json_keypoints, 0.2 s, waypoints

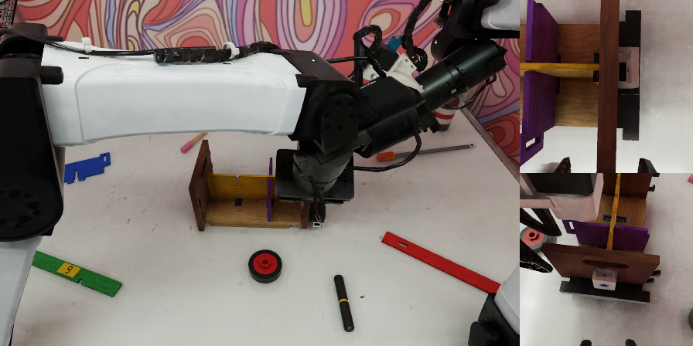R 320 -197 173, -4 77 -63, 100 6 0, 19. L 243 -97 114, 48 -1 -88, -7 -100 -3, 41. Camera -127 -34 495, 74 2 -68, 0 -100 -3
{"right": {"points": [325.7, -289.3, 248.9, 301.2, -197.8, 172.9, 339.7, -195.6, 172.9]}, "left": {"points": [185.8, -96.2, 218.9, 241.5, -127.2, 112.8, 245.4, -66.8, 114.6]}}

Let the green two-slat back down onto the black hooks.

{"right": {"points": [325.5, -289.3, 248.9, 301.0, -197.6, 172.9, 339.5, -195.5, 172.9]}, "left": {"points": [174.4, -92.8, 245.5, 232.4, -127.0, 141.5, 235.8, -65.5, 141.4]}}
